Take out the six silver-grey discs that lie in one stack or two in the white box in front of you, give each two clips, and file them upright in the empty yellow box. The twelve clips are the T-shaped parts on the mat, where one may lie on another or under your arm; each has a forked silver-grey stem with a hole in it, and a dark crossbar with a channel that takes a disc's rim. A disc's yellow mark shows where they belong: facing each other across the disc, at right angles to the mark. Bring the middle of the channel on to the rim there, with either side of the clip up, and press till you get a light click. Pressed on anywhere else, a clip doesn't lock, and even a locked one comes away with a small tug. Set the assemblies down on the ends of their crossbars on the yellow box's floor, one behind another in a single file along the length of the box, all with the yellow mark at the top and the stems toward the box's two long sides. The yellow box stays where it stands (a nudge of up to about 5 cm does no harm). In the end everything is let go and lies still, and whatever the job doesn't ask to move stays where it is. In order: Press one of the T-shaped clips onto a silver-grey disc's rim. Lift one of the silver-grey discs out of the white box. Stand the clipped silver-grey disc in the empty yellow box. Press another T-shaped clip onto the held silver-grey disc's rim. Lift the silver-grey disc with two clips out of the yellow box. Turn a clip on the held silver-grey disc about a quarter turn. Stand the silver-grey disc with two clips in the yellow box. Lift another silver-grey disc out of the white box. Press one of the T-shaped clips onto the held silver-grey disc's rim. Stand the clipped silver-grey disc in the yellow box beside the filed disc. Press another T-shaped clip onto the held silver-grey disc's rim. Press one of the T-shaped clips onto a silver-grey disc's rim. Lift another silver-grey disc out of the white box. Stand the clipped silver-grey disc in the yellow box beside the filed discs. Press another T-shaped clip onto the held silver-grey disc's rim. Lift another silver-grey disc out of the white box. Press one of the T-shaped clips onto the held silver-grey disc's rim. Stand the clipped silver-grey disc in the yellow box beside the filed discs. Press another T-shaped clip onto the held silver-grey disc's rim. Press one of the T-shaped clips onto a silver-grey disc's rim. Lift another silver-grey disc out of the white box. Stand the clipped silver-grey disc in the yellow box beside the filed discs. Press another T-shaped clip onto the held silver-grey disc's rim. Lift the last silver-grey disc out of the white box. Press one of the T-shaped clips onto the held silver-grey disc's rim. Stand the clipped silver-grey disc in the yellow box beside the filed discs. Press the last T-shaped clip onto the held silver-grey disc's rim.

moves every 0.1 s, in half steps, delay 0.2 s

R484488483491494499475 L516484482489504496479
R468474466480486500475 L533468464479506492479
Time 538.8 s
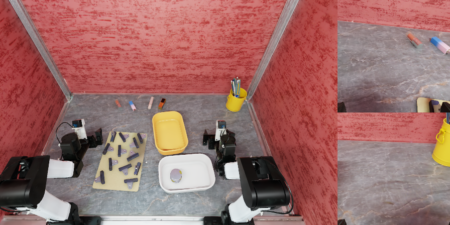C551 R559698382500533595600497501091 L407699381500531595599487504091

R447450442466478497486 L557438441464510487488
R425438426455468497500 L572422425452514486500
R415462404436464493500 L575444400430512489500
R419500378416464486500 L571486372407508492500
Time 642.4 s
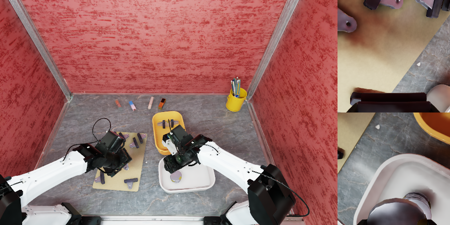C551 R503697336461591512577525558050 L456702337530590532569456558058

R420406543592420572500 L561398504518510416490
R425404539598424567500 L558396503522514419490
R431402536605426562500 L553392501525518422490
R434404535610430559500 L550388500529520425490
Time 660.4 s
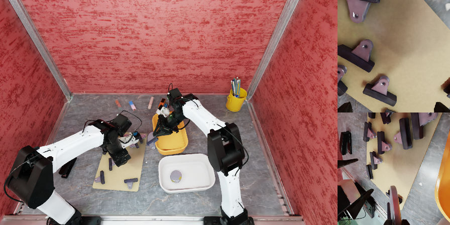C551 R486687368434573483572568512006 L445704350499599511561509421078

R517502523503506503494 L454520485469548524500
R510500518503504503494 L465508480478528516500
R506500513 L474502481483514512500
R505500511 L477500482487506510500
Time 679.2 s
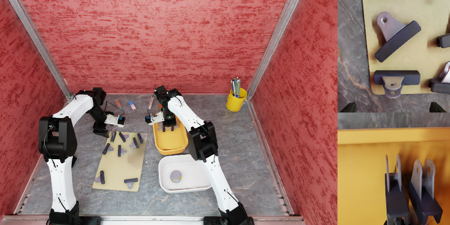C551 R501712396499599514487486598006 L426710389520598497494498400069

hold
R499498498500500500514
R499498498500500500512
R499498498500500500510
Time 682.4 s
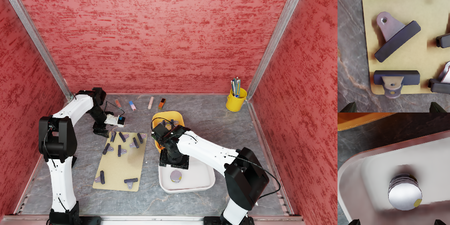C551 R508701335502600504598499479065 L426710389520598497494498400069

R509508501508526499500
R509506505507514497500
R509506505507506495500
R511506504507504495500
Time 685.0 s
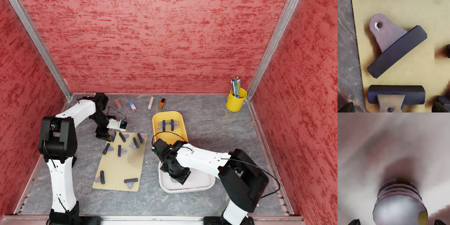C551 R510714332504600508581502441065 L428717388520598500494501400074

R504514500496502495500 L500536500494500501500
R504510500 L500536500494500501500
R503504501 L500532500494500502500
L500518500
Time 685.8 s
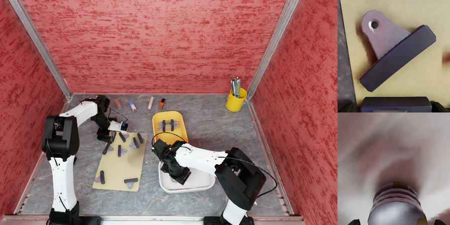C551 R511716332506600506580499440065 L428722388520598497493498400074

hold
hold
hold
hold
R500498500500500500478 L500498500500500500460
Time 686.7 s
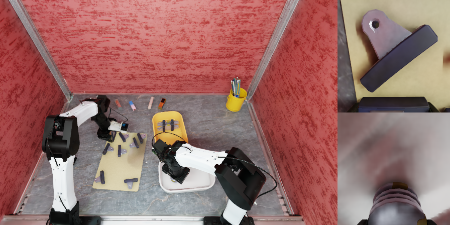C551 R511716332506600506580499440050 L428722388519598497494498400058

R500498500500500500494
R500498500500500500504
hold
R495474504502500504500 L502474506504500498490
R491450508502500506500 L504448509506500499490
R486418508501502508500 L522416491514492496490
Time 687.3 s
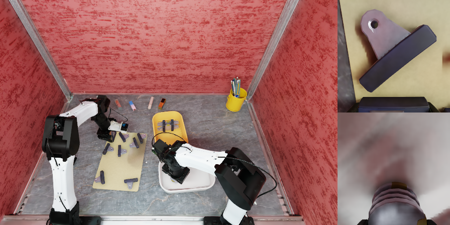C551 R511716332506600506580499440050 L427722388519598497494498400058

R487396506496504511500 L539390468519484494490
R470406515483512527500 L567374434528474488490
R453428522471520543500 L588372421536466482490
R433458531459522557500 L600380423540456472490
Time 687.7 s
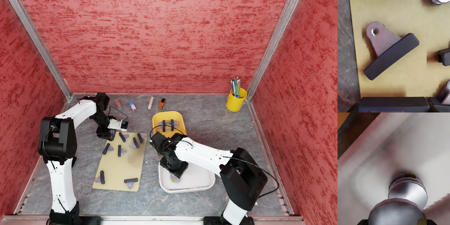C551 R507703336501600506578503437050 L431710383520598503499503400058

R414480533452520566500 L603388436542448460490
R393484535448516577500 L604388449539444449490
R379474539450514587500 L606384452537444439490
R372456546458512590500 L607386450533452434490
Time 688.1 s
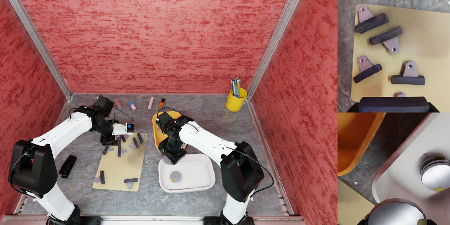C551 R501698344478597493567509426050 L445694367527594521514517403058

R371442553463510592500 L605388446527462432490
R381436551470508582500 L585424466519472444490
R390436547475508574500 L567460489512480458490
R415444530481504556500 L540492511509484475490
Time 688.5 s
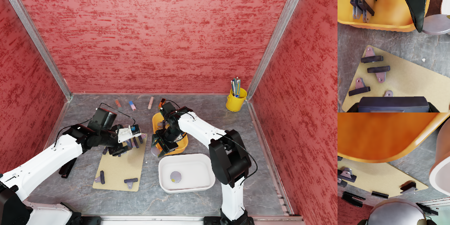C551 R486696353444580478554515417050 L460680354546580539537523410058

R436452519486502543500 L525506522506488484490
R458462509491498530500 L515498524509490490490
R471472504495498524500 L513494525509494492490
R478478501497496519500 L509492520510496493490
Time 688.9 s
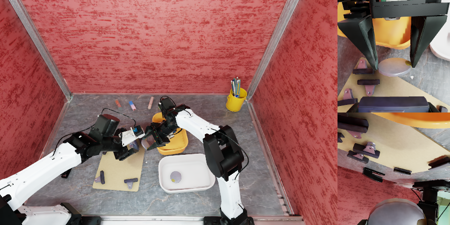C551 R476692359428564475546517413050 L466680352551575541544518412058

R482484499498496516500 L508490518510496493490
R486486497499496513500 L507492517511496495490
R486486497499496513500 L507492517511496495490
R488490498498496512500 L506492515509498496490
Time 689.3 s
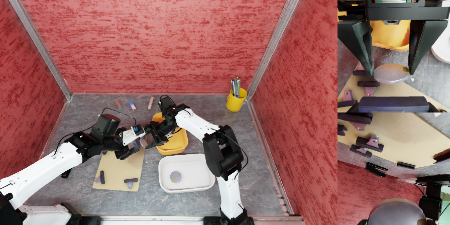C551 R474690359425561474545518412050 L466680352552574542546518413058

R492494497499496509500 L506488513509498496490
R497498497 L504490509506498498490
L500496504
hold
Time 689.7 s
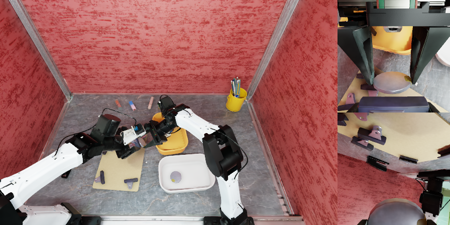C551 R473688359422557473545520413050 L467679354552572545547520414058

R502504499
R502504499
R502506499
R502504499
R502504499
R502504499
R502504499
R502504499
R502504499
R502504499
hold
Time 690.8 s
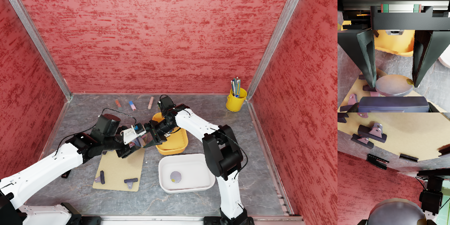C551 R472688359422556473545520413050 L467679355552571546548521415058

hold
hold
R497498499497502499500 L499502498
R495496498495504498500 L500504500
R494494496493504499500 L500506500499500503490
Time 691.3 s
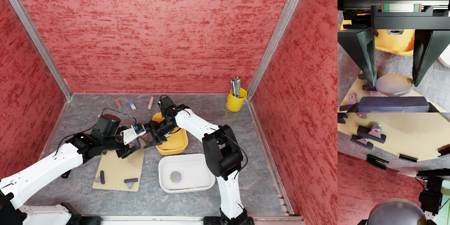C551 R473688359422556472545520413050 L467679354552572546548520414058

R492492497493504499500 L500506500
R493492499496504500500 L500504500
R493492499 L500504500
R493490499 L501506502
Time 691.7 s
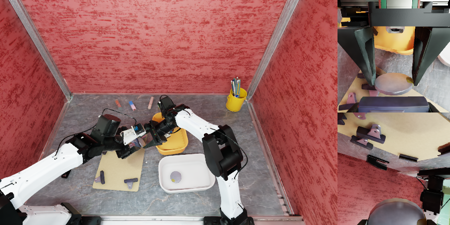C551 R473688359422556472544518412050 L467680354552572546548520414058

R490488498497502503500 L501508502500500504490
R489486496 L499508503
R487484495498500505500 L499510503
R485480491498498505500 L499512503498498505490
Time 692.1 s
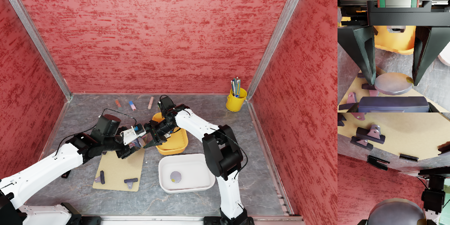C551 R473688359422556473543517411050 L467680354552572546548520414058

R482478488499496507500 L499514503498498505490
R480472485497494512500 L499518503
R478466483496492515500 L498520501
R477462482496492515500 L498522501
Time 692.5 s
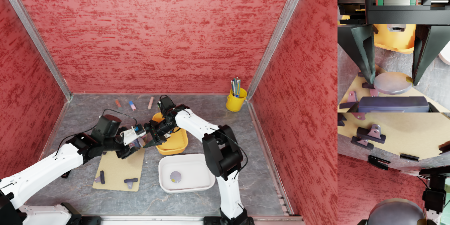C551 R472688359422556472543516411050 L466680354551573546548521415058

R475460482499494513500 L499520503496498506490
R478458483500494511500 L499516503495498509490
R481458486502496510500 L496518502493498509490
R487464495501498508500 L497512503496498506490
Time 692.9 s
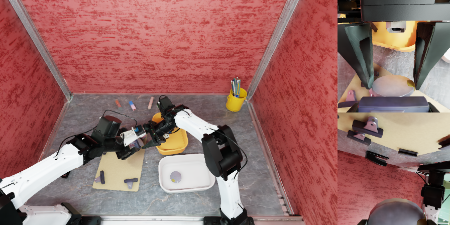C551 R471687357421553470544516412050 L466681354550573546547521415058

R491472499501500508500 L497506503499500503490
R491472499501498508500 L500504504
R491472499501498508500 L500504504
R491472499501498508500 L499504503
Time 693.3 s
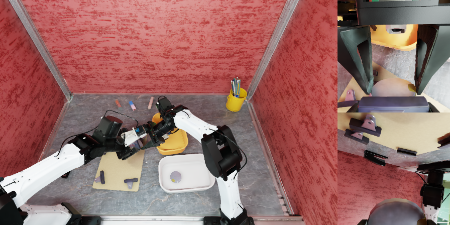C551 R470687357421553470544515412050 L466682354549574546547521415058

R490470498501498508500 L500504504
R490472498501498508500 L500504504
R490472498501498508500 L499504503
R491472499501498508500 L499504503
R491472499503498507500 L501504502
R491472499503498507500 L501504502
R493476499503498507500 L500506500
R495480498 L498506496
R495482498 L498506496
R495482498 L498506496
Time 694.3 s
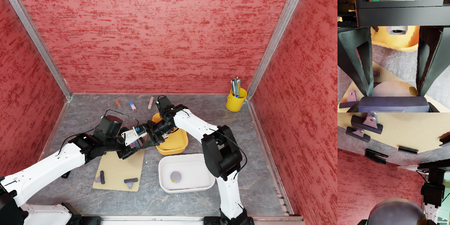C551 R470686357421553470544516412050 L467682355549574547548522415058

R495484498 L498506496
R495484498 L500504496
R495484498 L499504494
R496484500 L500504496
R496486500 L498506496
R496486500 L498506496
R498494501501500502516 L499498498
R501504502500500500516 L501492497502500499490
R503510503501502497511 L502490499
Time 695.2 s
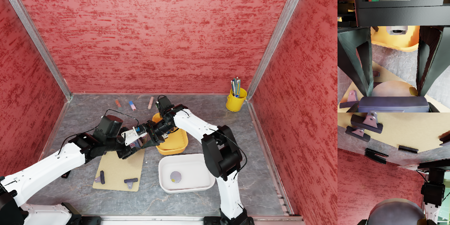C551 R470686357420552469544516412052 L466682355549574546547522415058

R507518497497502493500 L505484507507500495490
R531528506497504484500 L505478511508500494490
R551536517494506476500 L506476513510500493490
R567538524496508469500 L510478513501480482490
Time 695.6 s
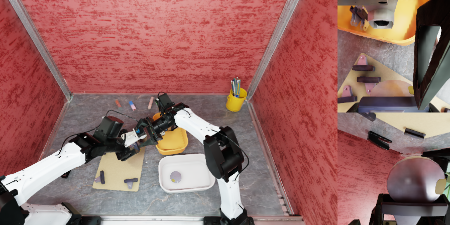C551 R467678357416545468545523414065 L465684353547577543547520414058

R576540526496508465500 L513480514493460468490
R577556517492506456460 L512484517479432450490
R573572503487502449460 L512490517471410436490
R566590502486500443471 L512484523464390422490
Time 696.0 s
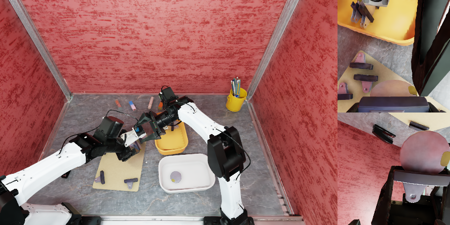C551 R472670360416544470544526414056 L465685353547577543555513418058

R566608507486500436492 L513474529461378410490
R561614515486500436500 L511468535461374404490
R561614522490500437500 L511462537464376400490
R554618518490498441500 L513462531468388405490
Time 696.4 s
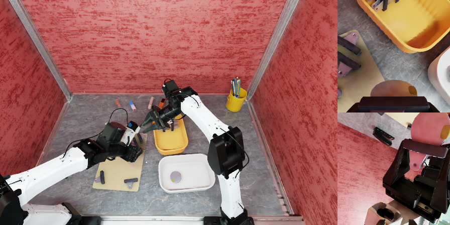C551 R475665361419551470547526416018 L467690351545575548586477455058

R548620514489498444500 L511466526468400411490
R537632504487500449500 L509468522481424430490
R524642496486500452500 L506466519490444446490
R522640495485502454500 L505462517499464463490
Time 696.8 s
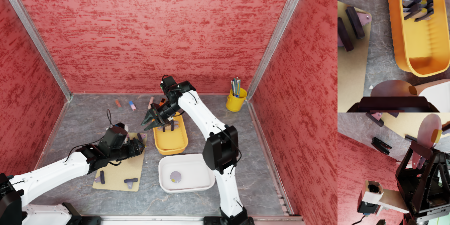C551 R476666363424559471551525418018 L468692351544571555581442510058

R518636492486502456500 L503460518507476475490
R523624499487504460500 L503458518512484482490
R533618506487506460500 L503460516513490486490
R538610508487506460500 L503462516514492487490
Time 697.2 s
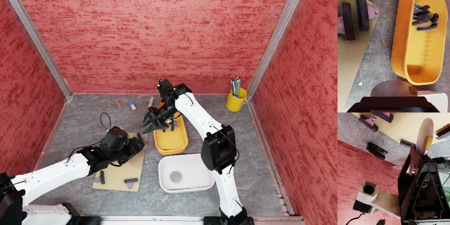C551 R474670362427561469553522418018 L469693351543570557570434528058

R538606508488506462500 L502462514515494489490
R539606505487504460500 L501468513514494492490
R539606505487504460500 L501480508509496496490
R537598506489504463500 L502494504
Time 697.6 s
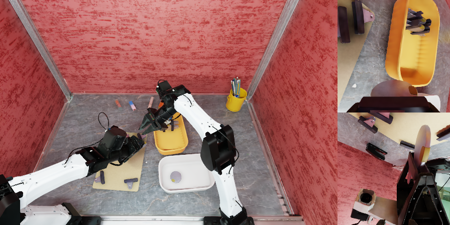C551 R474672362427561469553522418018 L470690353544566560566430528058

R535580505493504468500
R528550503499502477500
R518520506504500485500 L499504498
R511506506507500491500 L499504498
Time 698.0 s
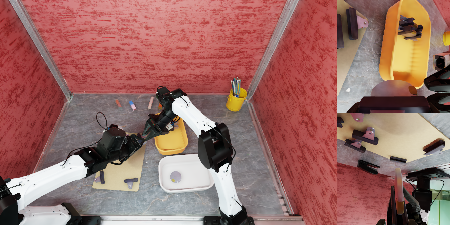C551 R476683361434567465554509416018 L470688354544563563564428526058

R505502507505500496500
R501498506
R498494505
R497494503
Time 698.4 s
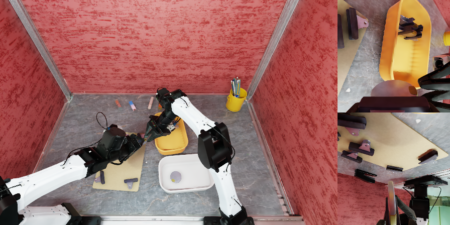C551 R478685361438571466555507417018 L470688354544563563564428526058

R497494503
R498496501
R498496501
hold
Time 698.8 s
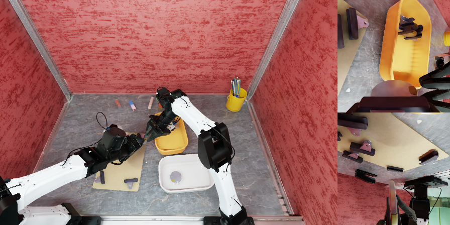C551 R478685362438571466555508417018 L470688354544563563564428527058

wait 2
R496496500 L504502498
R493496499 L506500498499502498490
R490498498 L509494501500502496490
R489500496502500499500 L512488503501502493490
R489502496 L515486504503502492490
R492502497 L516484506505502491490
R492502497 L514484507505502491490
R493502494 L511486506503502492490
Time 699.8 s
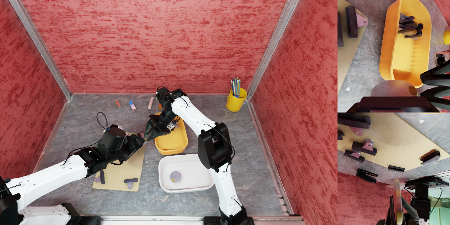C551 R478685362438571467555509417018 L470688353545563563564428526058

R495502493 L511488504502500495490
R495502493 L509488505
R494502492 L509490505
R495502493 L507490506
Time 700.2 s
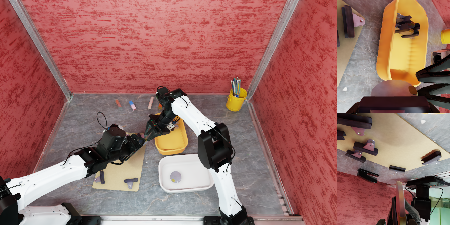C551 R478685362438571467554509416018 L471687353546562563564427525058

R498502494 L507490506
R501502497 L504492505
L504492505
L503492503
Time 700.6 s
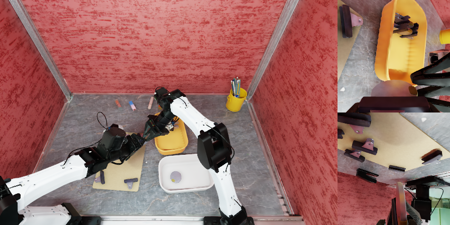C551 R477685362438571467555509417018 L471687354547562563563426525058

L503492503
R502496499 L501494502
R502496499
R502496499
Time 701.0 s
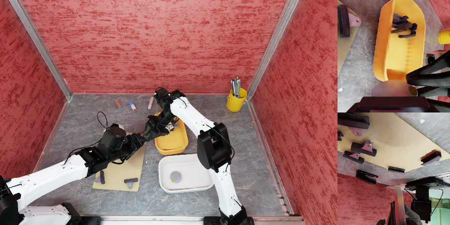C551 R477686362438572467554508417018 L472686354547561563562426525058

R500494500
R500494500
R500494500
R500494500
R500494500
R500494500
R500494500
R500496500
hold
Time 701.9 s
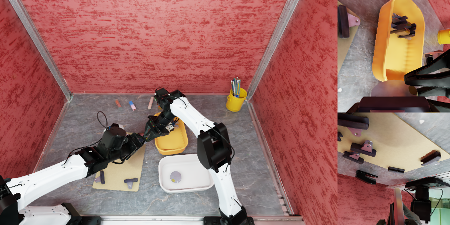C551 R477686361439572467554508417018 L472686354547561564562426525058

hold
hold
hold
R500500500500500500481
R500500500500498500481
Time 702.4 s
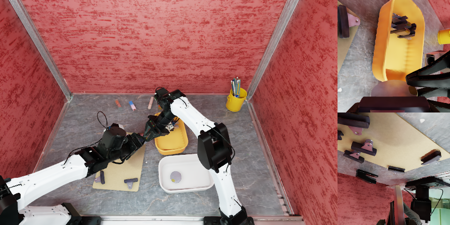C551 R477685361438572467554509417018 L472686354547561564562426525058

R500500500500498500494
R500500500500500500494
R500500500500500500494
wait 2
L502500499500502500514
L502500499500502500512
